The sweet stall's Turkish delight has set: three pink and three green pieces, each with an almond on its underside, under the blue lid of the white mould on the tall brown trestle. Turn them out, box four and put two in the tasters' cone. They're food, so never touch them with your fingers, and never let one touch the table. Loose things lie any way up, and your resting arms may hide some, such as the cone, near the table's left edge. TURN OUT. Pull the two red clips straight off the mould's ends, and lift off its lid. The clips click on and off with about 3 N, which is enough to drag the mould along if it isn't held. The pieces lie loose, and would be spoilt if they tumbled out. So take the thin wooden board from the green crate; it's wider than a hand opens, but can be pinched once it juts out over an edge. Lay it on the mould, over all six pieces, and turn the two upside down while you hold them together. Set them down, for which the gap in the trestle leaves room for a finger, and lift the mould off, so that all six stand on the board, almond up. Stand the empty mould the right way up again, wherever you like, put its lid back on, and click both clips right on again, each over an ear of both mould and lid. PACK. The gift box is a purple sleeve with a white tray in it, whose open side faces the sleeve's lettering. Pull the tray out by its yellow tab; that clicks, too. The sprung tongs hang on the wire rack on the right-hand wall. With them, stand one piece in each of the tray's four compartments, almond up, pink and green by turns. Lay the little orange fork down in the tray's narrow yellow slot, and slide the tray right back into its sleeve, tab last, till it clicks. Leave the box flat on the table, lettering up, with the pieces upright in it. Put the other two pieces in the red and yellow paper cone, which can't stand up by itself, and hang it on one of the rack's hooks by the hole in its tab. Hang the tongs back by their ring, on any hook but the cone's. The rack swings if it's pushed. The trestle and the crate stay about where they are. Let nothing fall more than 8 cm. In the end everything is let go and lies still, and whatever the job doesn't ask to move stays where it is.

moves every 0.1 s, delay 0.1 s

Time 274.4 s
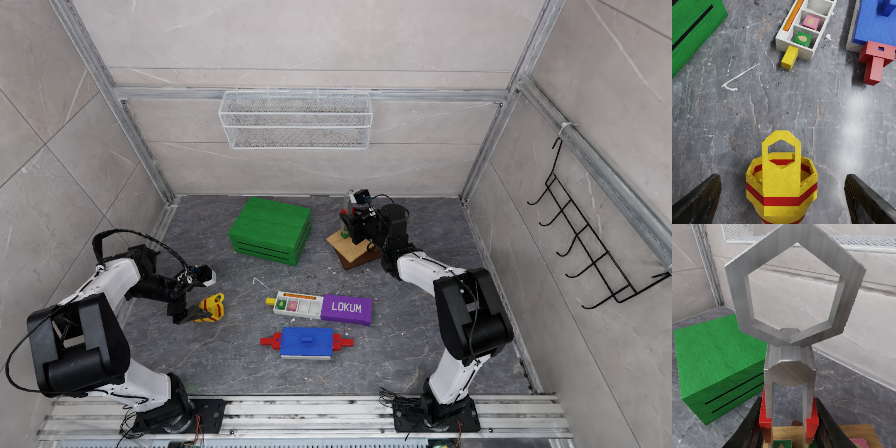C550 R506669407437521575577502564030 L413701352562577514525498403088

R498520497497499500500
R498518497497499500500
R498517496496499500500
R498518496496499500500
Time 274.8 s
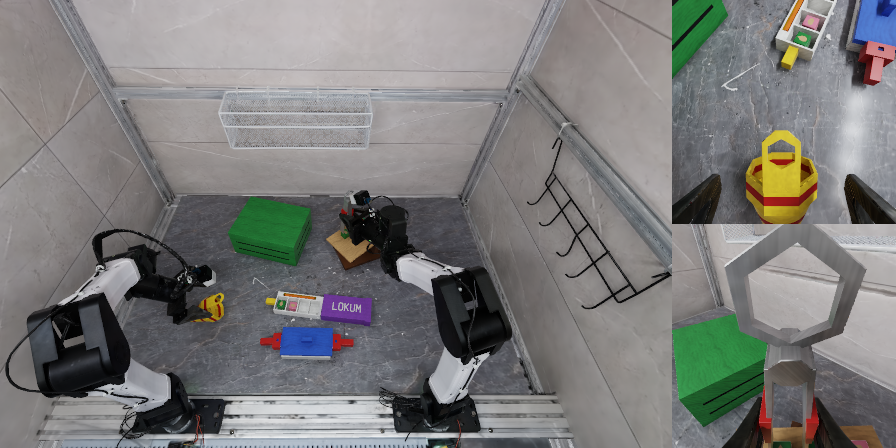C550 R506670407437520575577502564030 L413701352562577514525498403088

R498518496496499500500
R498517496495499500500
R498517497495499499500
R498517497494499499500
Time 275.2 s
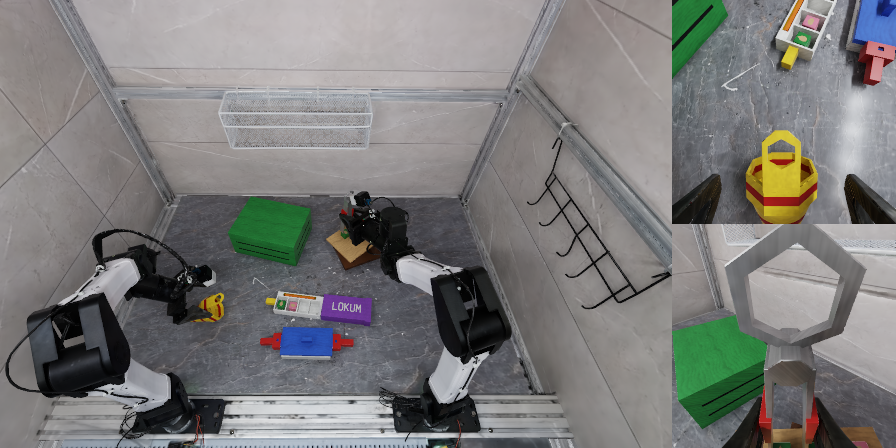C550 R506670407437519575577502564030 L413701352562577514525498403088

R498517497494499499500
R499516497494500499500
R501514498495500498500
R503512499496501498500
